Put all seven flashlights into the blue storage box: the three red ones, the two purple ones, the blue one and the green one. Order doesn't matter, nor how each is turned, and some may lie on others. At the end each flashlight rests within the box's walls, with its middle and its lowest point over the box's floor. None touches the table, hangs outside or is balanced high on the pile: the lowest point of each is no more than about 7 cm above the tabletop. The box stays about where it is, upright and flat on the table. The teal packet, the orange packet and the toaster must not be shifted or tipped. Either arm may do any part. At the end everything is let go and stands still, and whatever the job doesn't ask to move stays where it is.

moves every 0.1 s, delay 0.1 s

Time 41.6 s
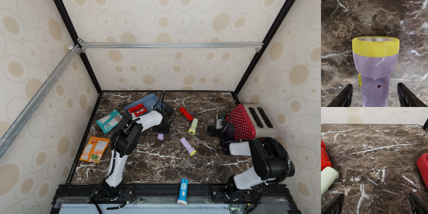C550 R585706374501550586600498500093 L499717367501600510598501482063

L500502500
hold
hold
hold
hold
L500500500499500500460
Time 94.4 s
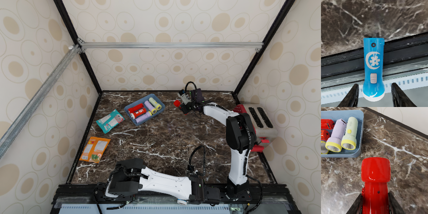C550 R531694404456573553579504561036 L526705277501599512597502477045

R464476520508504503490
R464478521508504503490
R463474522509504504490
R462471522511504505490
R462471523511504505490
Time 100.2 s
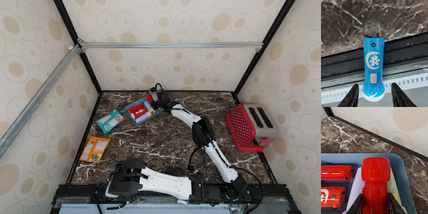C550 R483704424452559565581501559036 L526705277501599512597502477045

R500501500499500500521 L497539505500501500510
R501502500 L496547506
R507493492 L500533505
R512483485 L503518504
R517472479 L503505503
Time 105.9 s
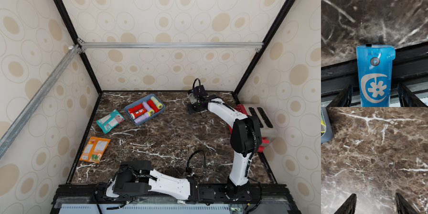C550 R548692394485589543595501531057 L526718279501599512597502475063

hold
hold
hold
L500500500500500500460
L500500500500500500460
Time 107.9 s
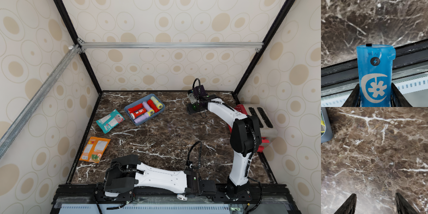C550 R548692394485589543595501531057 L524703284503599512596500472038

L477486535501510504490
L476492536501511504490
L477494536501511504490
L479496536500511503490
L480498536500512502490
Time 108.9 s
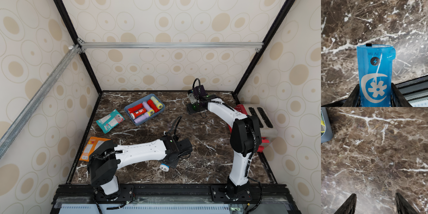C550 R548692394485589543595501531057 L505697315498599512591507459038

L488498537501513499490
L488498537501513498490
L489498538501513498490
L489498538501512498490
L489498539501512498490
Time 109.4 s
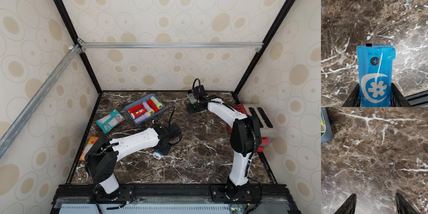C550 R548692394485589543595501531057 L496697330497599512587509452038

L491498540502513498490
L493498543502513498490
L494498545502513498490
L495499546502513498490
L493499546502512498490
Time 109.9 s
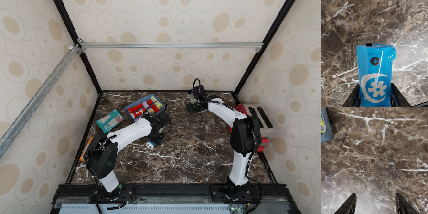C550 R548692394485589543595501531057 L487697344496599511582509444038

L493499546502512498490
L493499546503512498490
L492499546503512498490
L492499546502512498490
L492499547502512498490
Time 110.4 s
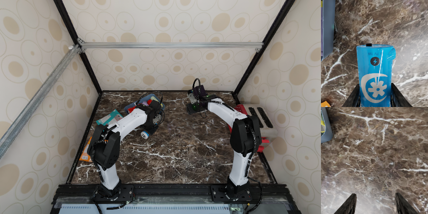C550 R548692394485589543595501531057 L479697360496599512577511437038

L491499547502512498490
L489500544501512499490
L489501543501512499490
L488502543501511499490
L488503542500511499490
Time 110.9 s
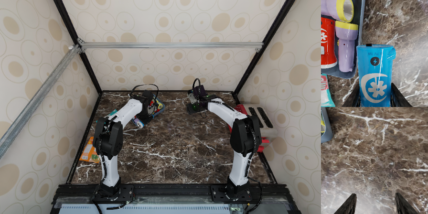C550 R548692394485589543595501531057 L472696377497599514571512431038

L488504543500511499490
L488505543500511499490
L488507541500511499490
L493507528500509498490
L495511524500509498490
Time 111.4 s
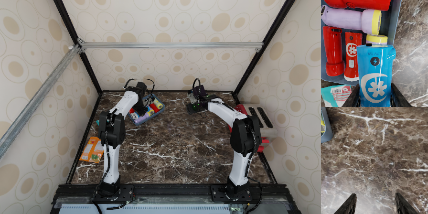C550 R548692394485589543595501531057 L464696393497599516565514425038

L498513522500508498490
L499514526500508498490
L500518521500506497490
L503519513500504497490
L505518508500503497490
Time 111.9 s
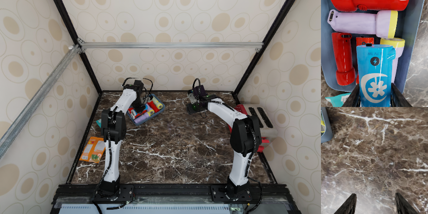C550 R548692394485589543595501531057 L461699400497599515560514421038

L508519507501503497490
L508520507501503497490
L508520508501503497490
L508517510502502497490
L508517510502502497490
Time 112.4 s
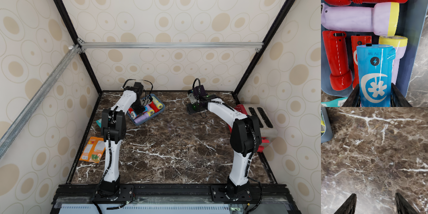C550 R548692394485589543595501531057 L460704399497599514559513420038

L508516509501502497490
L508514508501502497490
L508512508501502497490
L507512507501502497490
L507512506500502497490
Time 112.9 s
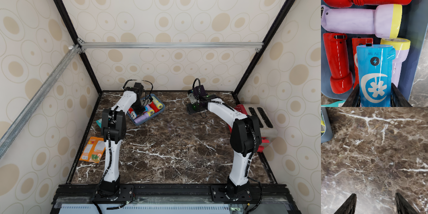C550 R548692394485589543595501531057 L460705400497599515559514421038

L507512506500502497490
L506510506500502497490
L505506505
L503501503
hold
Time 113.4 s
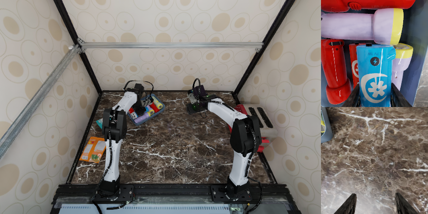C550 R548692394485589543595501531057 L462708401500599515558512420038

hold
hold
hold
L500499500500500500526
L500499500500500500526
L500499500500500500524
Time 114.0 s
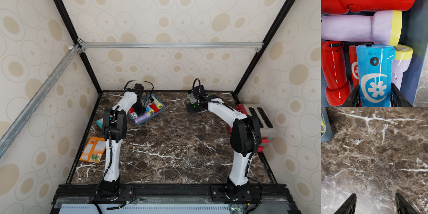C550 R548692394485589543595501531057 L462708401501599515558512419050

hold
hold
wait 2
L500486497
L500472495
L500456492
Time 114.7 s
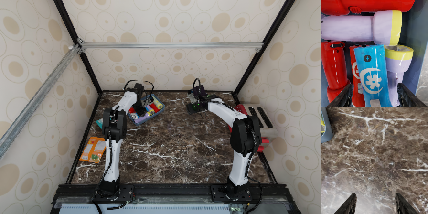C550 R548692394485589543595501531057 L462707402501599515558512419063

L499446489
L497452479
L496463471
L495473467
L496481475
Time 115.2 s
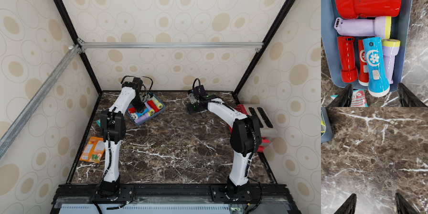C550 R548692394485589543595501531057 L462694398501599515558512419063

L497486481
L498491484
L498492484
L499488488503499500500
L499486490504499500500
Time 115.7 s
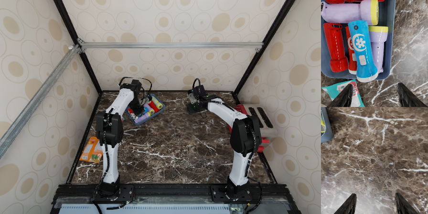C550 R548692394485589543595501531057 L460693390500599511558509419063

L499486491505499500500
L498488490504499500500
L498489491504499500500
L499489495504499500500
L500490497504499500500
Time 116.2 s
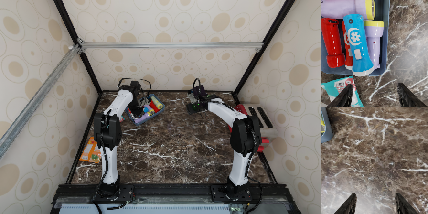C550 R548692394485589543595501531057 L459692387500599511558509419063

L500489498504499500500
L500490498504499500500
L499490498504499500500
L499489498504499500500
L499489499504499500500
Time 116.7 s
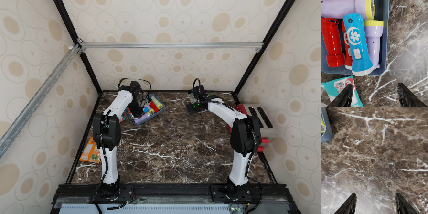C550 R548692394485589543595501531057 L459692387500599512558510419063

L500493500
hold
L499503500
L498503500
L499502500
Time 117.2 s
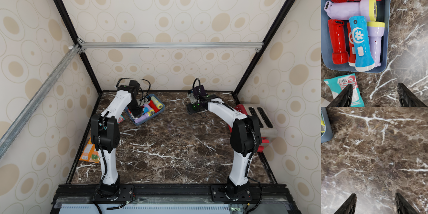C550 R548692394485589543595501531057 L459689387500599516559513420063

L500502500
L500502500
L500502500
L500502500
L500502500
L500502500
L500502500
L500502500
L500502500
hold
L500502500
L500502500
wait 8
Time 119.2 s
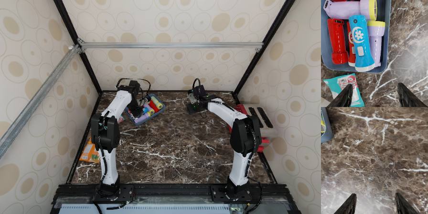C550 R548692394485589543595501531057 L459689387500599516559513420063

hold
hold
hold
hold
hold
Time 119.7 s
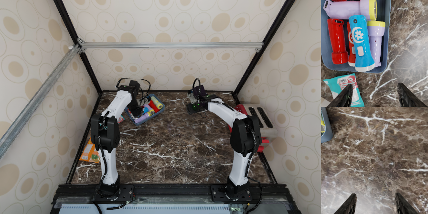C550 R548692394485589543595501531057 L459689387500599516559513420063

done
